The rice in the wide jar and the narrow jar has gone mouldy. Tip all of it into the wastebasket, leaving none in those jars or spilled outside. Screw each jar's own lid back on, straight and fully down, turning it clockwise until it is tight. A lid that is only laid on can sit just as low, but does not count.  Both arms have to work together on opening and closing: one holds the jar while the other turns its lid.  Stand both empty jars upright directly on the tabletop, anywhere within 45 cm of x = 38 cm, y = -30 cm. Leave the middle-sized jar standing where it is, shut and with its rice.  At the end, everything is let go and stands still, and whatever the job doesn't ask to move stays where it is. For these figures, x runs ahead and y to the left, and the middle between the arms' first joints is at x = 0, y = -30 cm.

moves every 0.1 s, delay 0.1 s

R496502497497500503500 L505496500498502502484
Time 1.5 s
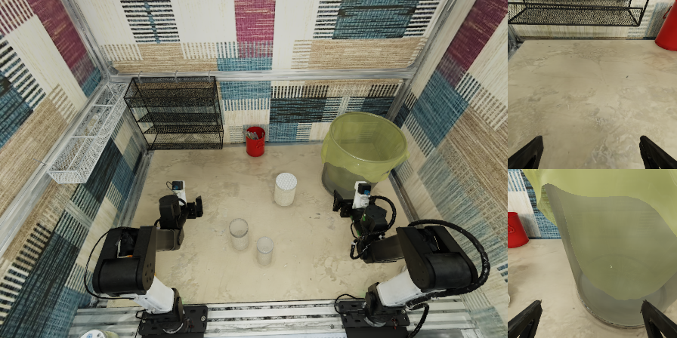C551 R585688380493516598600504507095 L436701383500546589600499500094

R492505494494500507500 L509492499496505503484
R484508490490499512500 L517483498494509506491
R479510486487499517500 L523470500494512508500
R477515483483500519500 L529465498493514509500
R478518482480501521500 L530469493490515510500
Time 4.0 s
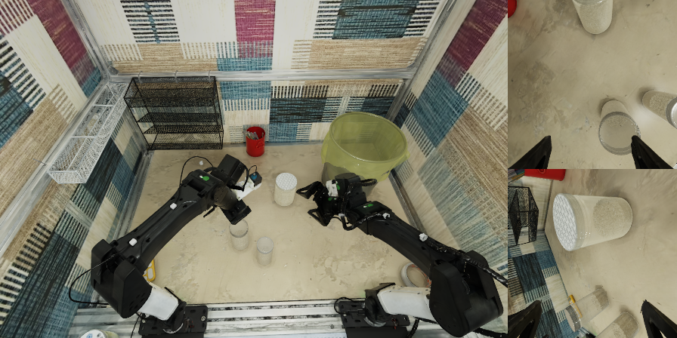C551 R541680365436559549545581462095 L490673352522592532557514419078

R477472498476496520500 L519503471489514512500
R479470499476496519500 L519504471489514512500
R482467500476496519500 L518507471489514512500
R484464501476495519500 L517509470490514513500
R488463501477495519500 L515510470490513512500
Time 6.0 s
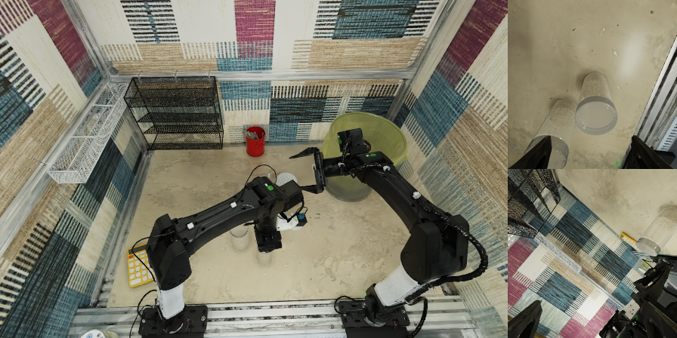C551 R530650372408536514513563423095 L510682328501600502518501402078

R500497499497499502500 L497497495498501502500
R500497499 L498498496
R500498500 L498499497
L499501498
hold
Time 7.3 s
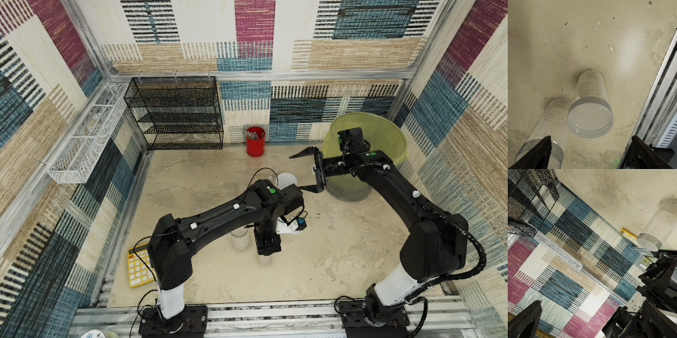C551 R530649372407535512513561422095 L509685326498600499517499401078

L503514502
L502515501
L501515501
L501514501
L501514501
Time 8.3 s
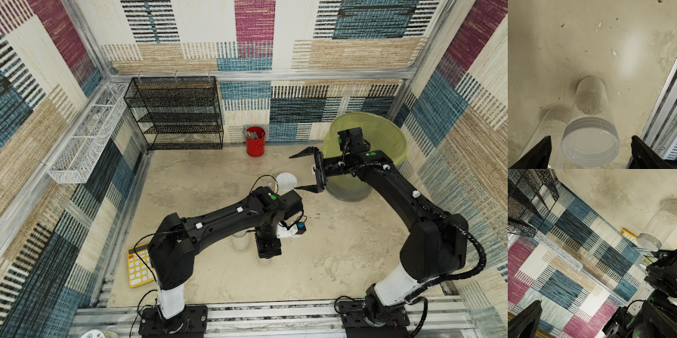C551 R530649372407535512513561422095 L510692327499600500517500401078

L499505500
L499505500
L499504500
L499502500
hold
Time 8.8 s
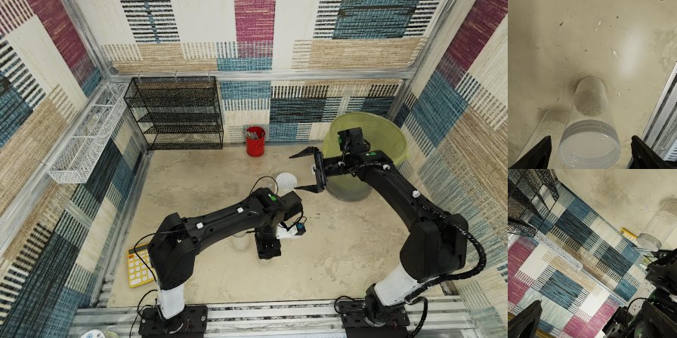C551 R530649372407535512513561422095 L510693326499600500517500401078

hold
hold
hold
L499500500500500500460
L499500500500500500460
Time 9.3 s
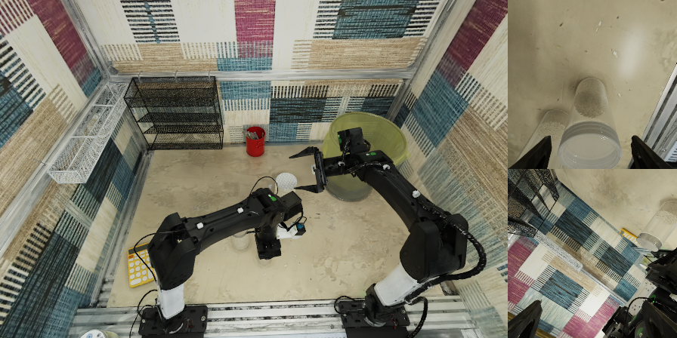C551 R530649372407535512513561422095 L510693326499600500517500401069

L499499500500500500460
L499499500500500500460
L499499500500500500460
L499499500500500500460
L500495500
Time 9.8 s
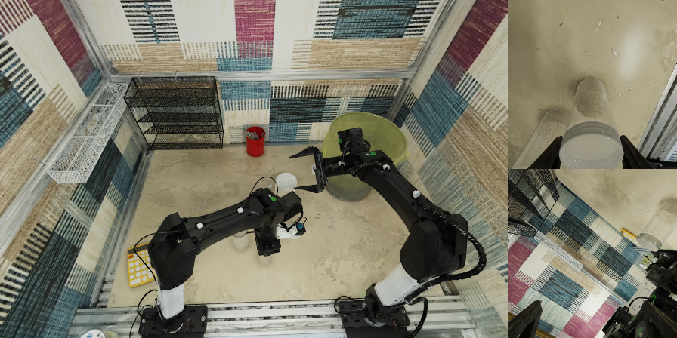C551 R530649372407535512513561422095 L510693326499600500516500401056

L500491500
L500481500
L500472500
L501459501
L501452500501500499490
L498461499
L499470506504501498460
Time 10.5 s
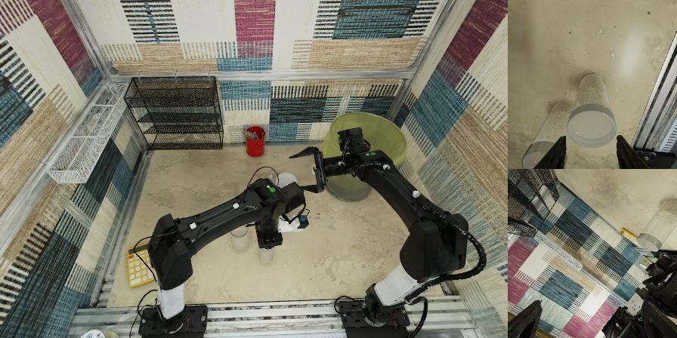C551 R530649372407535512513561422095 L511681328502600502516501401033

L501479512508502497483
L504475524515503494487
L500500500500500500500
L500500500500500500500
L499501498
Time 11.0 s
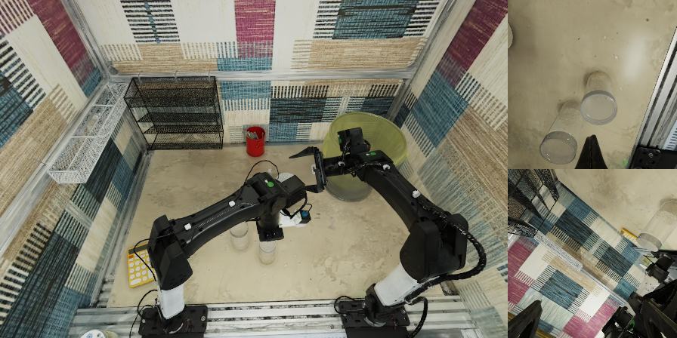C551 R530649372407535512513561422095 L512677329503600505514505401000

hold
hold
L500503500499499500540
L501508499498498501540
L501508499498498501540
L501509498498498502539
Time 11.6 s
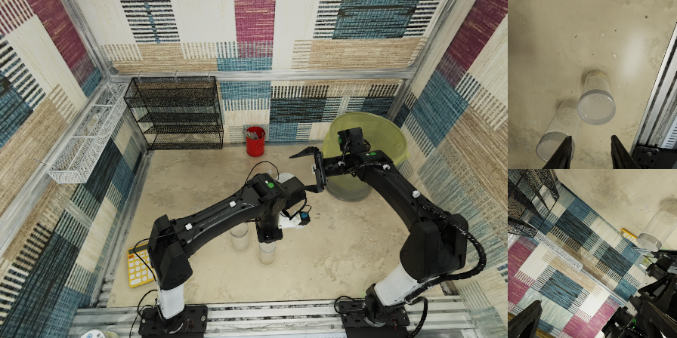C551 R530649372407535512513561422095 L511678329502600504514504401043

L502510499498498502531
L502512499498497502512
L502513499497497502500
L502513499497497501500
L503512499498497501500
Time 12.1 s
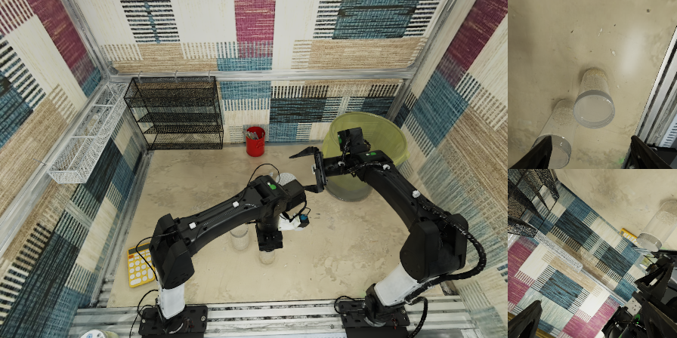C551 R530649372407535512513561422095 L510681328499600502514502401077

L503509499
L504506500
L503504501
L503503501
L502503501
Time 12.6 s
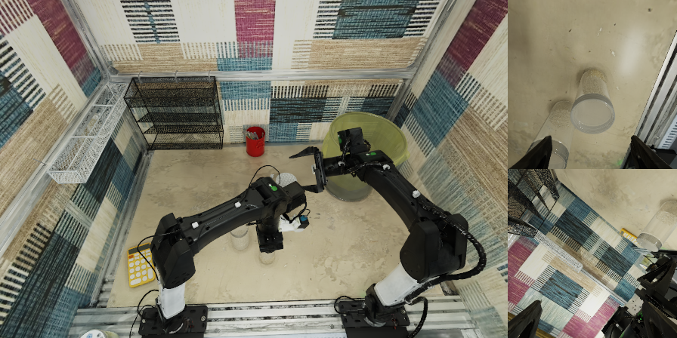C551 R530649372407535512513561422095 L511683328499600501516501401077

L502503501
L502503501
L502501501
hold
hold
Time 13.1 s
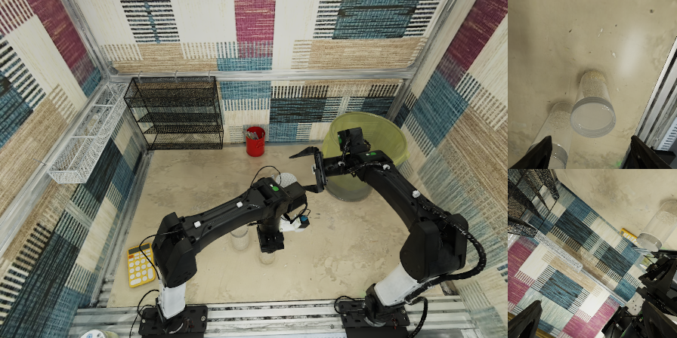C551 R530649372407535512513561422095 L511684328499600500517500401077

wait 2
L501506500
L501512499
L501516498
L501513498
L501509499
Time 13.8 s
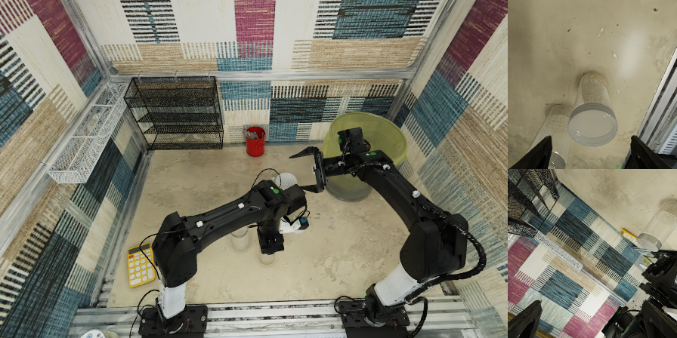C551 R530649372407535512513561422095 L511687328498600500517500402077

L502508499
L501510498500501499500
L500510498
L500510498
L500509499
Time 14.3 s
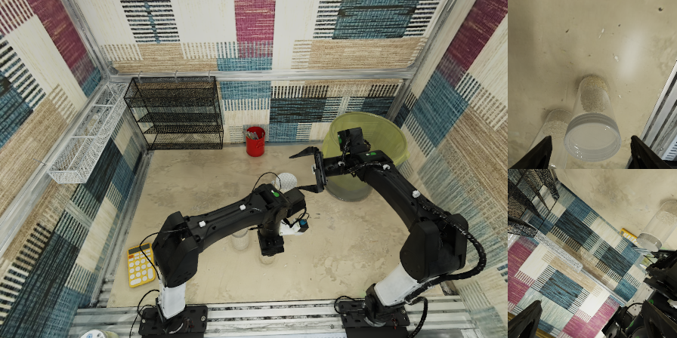C551 R530649372407535512513561422095 L512691328499600500518500402077

L500505499
L500502499
hold
hold
L498500498
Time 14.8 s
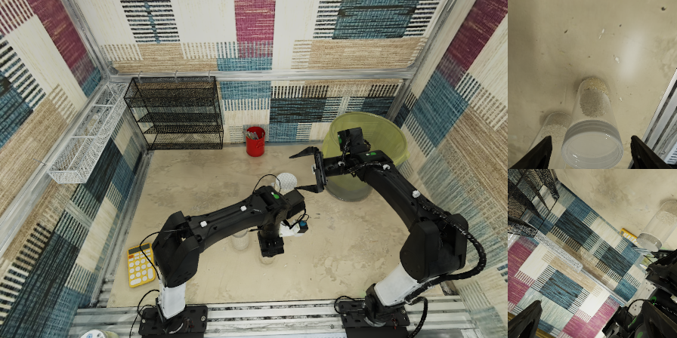C551 R530649372407535512513561422095 L512693328499600500518500402077

L498500498
L498500498
hold
L500498499
L500497500
L500497500
L500497500
L500497500
L500497500500501500460
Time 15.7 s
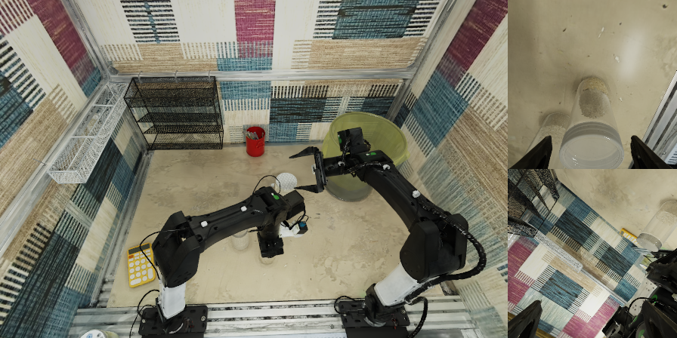C551 R530649372407535512513561422095 L511693328499600500517500402077

L500498500500501500460
L500498500500501500460
L500498500500500500460
L500498500500500500460
L500498500500500500460
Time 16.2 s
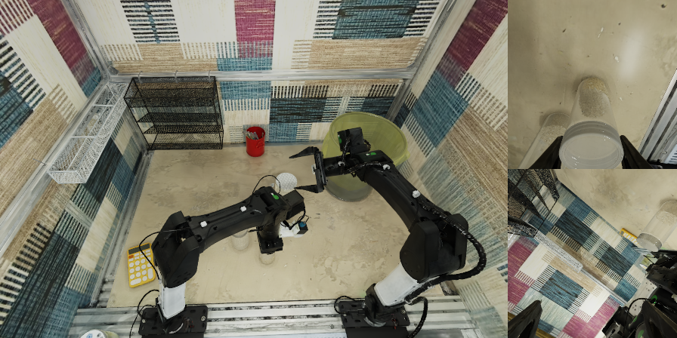C551 R530649372407535512513561422095 L511693328499600500517500401055

L500494500
L500490500
L501481500
L502473501
L501463501
